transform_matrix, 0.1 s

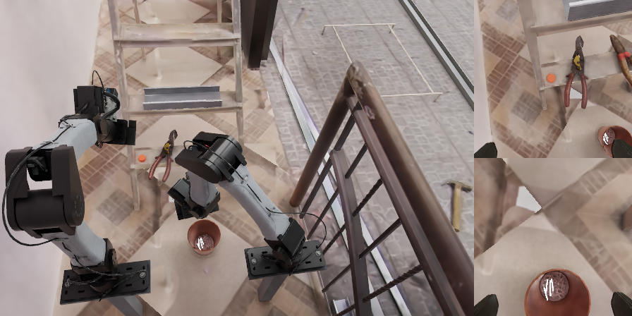R 279 -7 252, 51 2 -86, 13 -99 5, 91. L 393 203 533, 58 -13 -80, -19 -98 2, 92. Camera -255 4 1310, 55 -14 -82, -14 -99 7
right matrix: 0.853 0.130 0.506 0.279 0.139 -0.990 0.020 -0.007 0.504 0.053 -0.862 0.252; gripper: 0.091
left matrix: 0.790 -0.185 0.584 0.393 -0.135 -0.982 -0.128 0.203 0.598 0.022 -0.801 0.533; gripper: 0.092

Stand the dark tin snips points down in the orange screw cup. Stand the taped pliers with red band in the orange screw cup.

right matrix: 0.774 0.148 0.615 0.329 0.162 -0.986 0.034 -0.044 0.612 0.073 -0.787 0.287; gripper: 0.092
left matrix: 0.775 -0.225 0.591 0.404 -0.160 -0.974 -0.161 0.178 0.612 0.030 -0.791 0.453
